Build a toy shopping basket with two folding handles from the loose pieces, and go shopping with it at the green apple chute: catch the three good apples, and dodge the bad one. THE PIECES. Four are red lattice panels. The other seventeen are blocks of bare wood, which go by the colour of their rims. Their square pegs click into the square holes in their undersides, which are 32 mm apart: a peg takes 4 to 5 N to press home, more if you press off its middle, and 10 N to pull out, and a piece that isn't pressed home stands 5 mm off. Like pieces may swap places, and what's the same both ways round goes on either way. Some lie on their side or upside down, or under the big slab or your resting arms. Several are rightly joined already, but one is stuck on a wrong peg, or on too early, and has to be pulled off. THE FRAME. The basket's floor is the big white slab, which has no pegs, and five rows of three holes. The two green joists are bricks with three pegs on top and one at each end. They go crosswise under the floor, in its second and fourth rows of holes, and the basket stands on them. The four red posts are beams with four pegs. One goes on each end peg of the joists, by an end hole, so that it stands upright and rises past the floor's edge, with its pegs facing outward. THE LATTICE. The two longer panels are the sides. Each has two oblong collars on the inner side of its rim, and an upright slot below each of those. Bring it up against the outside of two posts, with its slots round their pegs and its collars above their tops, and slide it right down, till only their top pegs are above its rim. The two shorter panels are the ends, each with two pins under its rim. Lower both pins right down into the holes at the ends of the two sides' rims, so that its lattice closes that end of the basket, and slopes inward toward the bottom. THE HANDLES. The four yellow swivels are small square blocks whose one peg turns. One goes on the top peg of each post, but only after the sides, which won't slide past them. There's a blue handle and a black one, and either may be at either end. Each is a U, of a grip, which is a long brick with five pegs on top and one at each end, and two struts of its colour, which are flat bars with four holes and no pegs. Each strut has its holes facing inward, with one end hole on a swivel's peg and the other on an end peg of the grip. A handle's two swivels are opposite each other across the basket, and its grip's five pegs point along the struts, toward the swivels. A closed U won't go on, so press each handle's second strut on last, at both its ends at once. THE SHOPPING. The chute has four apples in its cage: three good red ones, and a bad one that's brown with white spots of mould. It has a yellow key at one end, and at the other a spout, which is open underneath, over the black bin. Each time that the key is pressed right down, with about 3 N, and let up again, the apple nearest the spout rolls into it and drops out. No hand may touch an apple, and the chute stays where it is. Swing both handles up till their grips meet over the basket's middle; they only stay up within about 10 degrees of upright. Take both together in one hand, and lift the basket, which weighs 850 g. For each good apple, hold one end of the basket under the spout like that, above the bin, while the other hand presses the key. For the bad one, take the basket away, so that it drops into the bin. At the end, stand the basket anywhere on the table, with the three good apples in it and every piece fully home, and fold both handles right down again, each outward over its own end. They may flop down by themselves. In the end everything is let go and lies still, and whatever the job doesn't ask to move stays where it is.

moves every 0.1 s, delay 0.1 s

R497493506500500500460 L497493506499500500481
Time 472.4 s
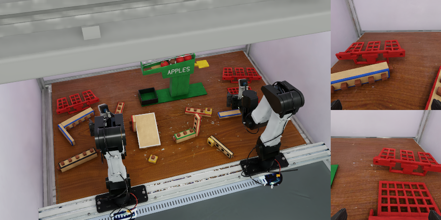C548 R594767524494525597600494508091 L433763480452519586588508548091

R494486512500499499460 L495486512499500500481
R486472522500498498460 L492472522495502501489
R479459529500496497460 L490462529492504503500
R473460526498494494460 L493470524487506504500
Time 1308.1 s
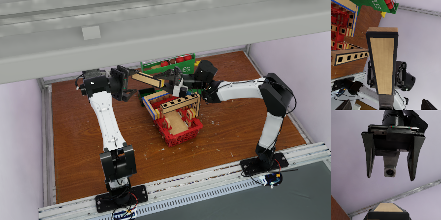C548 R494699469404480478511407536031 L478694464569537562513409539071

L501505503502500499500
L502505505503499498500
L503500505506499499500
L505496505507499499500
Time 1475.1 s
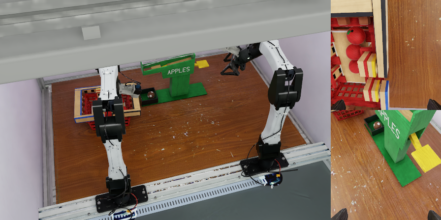C548 R569728524432571518527501596090 L453740476497599512517512402083

L504479508522499504500
L503478512524499504500
L502477514524499504500
L501476516524499504500
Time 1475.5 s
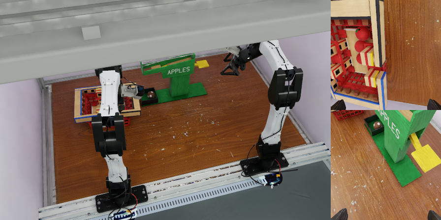C548 R569728524432571518527501596090 L456732469495596528517529406083

L500480519521499503500
L500483521519499503500
L498490524515499502500
L497494526511499501500
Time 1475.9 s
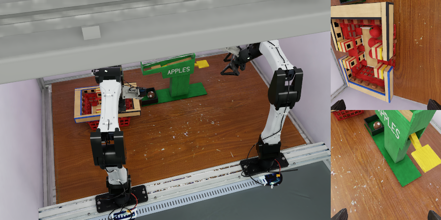C548 R569728524432571518527501596090 L458726466492590542515543411083

L496497527509499501500
L496498527508499501500
L496498527508499501500
L496498526508499501500
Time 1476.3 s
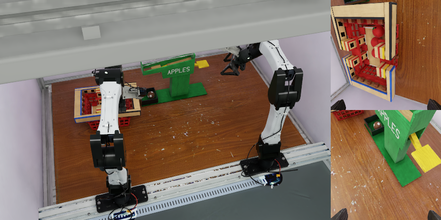C548 R569728524432571518527501596090 L457726466492589544516545412083

L497498526508499500500
L497498526507499500500
L497499525507499500500
L497499525507500500500
L497498525507500501500
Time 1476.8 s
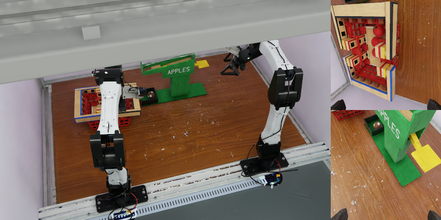C548 R569728524432571518527501596090 L457726467491589544516545412083

L497498525507500501500
L497499525507500501500
L497499525507500500500
L497498525507500500500
L497498525507500500500
L497499525507500500500
L497498525507500500500
L497498525507500500500
L497499525507500500500
L497498525507500500500
L497499525507500500500
L497498525507500500500
L497498525507500500500
L497498525507500500500
L497498525507500500500
L497499525507500500500
L498499524507500500500
L499498521507500500500
L499497517506500500500
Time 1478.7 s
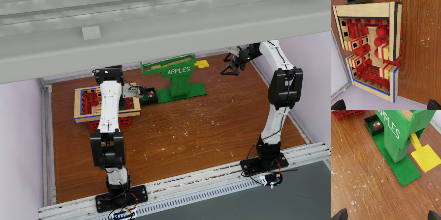C548 R569728524432571518527501596090 L457726469491589546516546413083

L498498516505500500500
L498498515505500500500
L498498515505500500500
L499498515505500500500
L499498515505500500500
L498498515505500500500
L498498515505500500500
L498498515505500500500
L499498515505500500500
L499498515505500500500
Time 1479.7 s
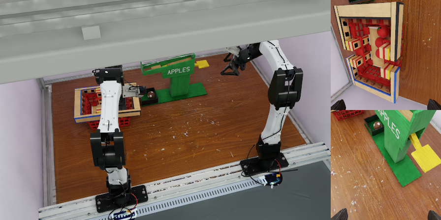C548 R569728524432571518527501596090 L457726469491588546516547413083

L499498514505500500500
L499498512504500500500
L499499511504500500500
L499499511503500500500
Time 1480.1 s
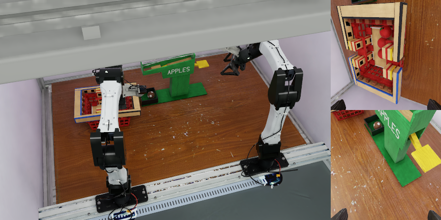C548 R569728524432571518527501596090 L457726470491588547516548414083

L499499511503500500500
L499499511503500500500
L499498510504500500500
L499498510504500500500
L499498509503500500500
L499499507
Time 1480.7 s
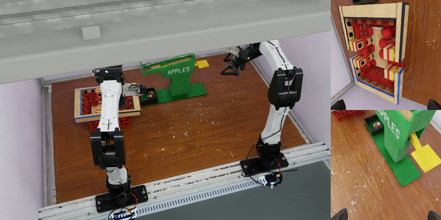C548 R569728524432571518527501596090 L457725471491587548516549414083

L499499507
L500499507
L500499507
L500498506
L499498506
L499498506
L499498506
L500498506
L500498507
L500498506
L500498506
L500498505
L500498505
L500498505
L500498505
L500498505
L500498504
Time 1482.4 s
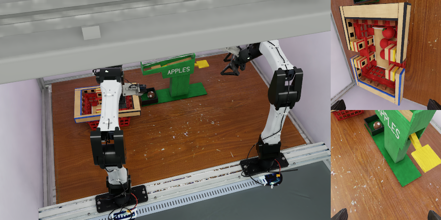C548 R569728524432571518527501596090 L457726472491587548516549414083

L500499504
L500499503
L500499503
L500499503
L500499503
L500499503
L500499503
L500499502
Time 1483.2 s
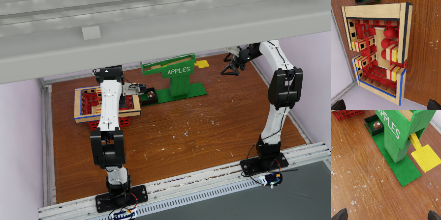C548 R569728524432571518527501596090 L457725472491587549516550415083

hold
hold
hold
hold
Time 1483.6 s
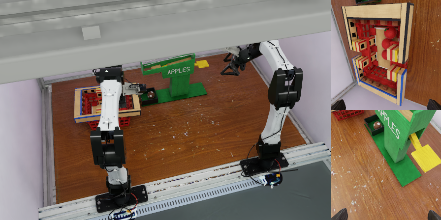C548 R569728524432571518527501596090 L457725473491587549516550415083

hold
hold
hold
hold
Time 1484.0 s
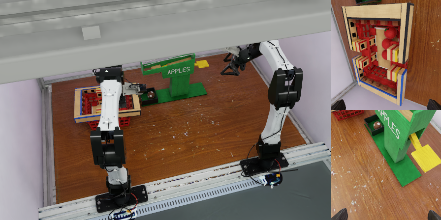C548 R569728524432571518527501596090 L457725473491587549516550415083

hold
hold
hold
hold
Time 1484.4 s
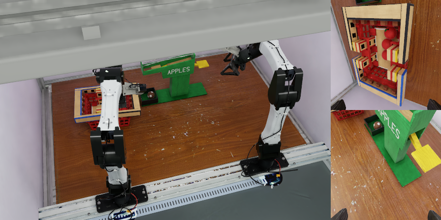C548 R569728524432571518527501596090 L457725473491587549516550415083

done
